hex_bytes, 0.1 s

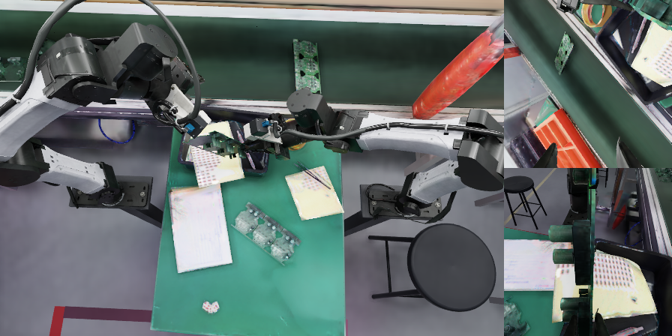R -5 785 290, -88 46 -10, -15 -6 99, 12. L -117 620 354, 49 79 37, -65 61 -45, 44. Camera 962, 0 96 29, 100 0 0

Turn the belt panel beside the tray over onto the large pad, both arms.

8457CF84C80A82D730FFF80482983E7FB81575F846
